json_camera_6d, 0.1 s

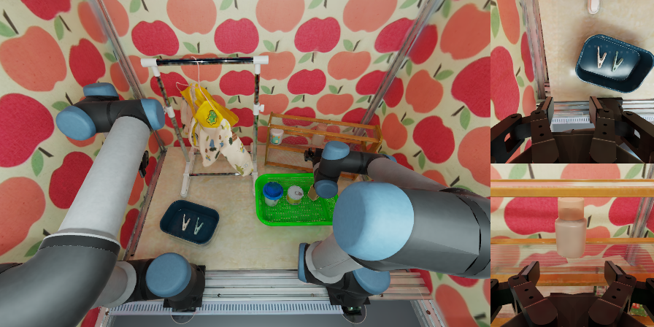R 349 -57 932, 23 -52 83, 97 17 -16, 77. L -395 34 713, 2 82 57, 100 -2 -1, 44. Camera 893, -2 -65 -76
{"right": {"position": [0.349, -0.057, 0.932], "rotation": [0.056, -0.840, -0.540, 0.972, 0.170, -0.163], "gripper": 0.077}, "left": {"position": [-0.395, 0.034, 0.713], "rotation": [-0.004, -0.570, 0.822, 1.000, -0.018, -0.008], "gripper": 0.044}}

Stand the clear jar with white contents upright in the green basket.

{"right": {"position": [0.358, -0.086, 0.964], "rotation": [0.055, -0.839, -0.541, 0.972, 0.168, -0.161], "gripper": 0.077}, "left": {"position": [-0.396, 0.034, 0.713], "rotation": [-0.003, -0.570, 0.822, 1.000, -0.018, -0.008], "gripper": 0.044}}
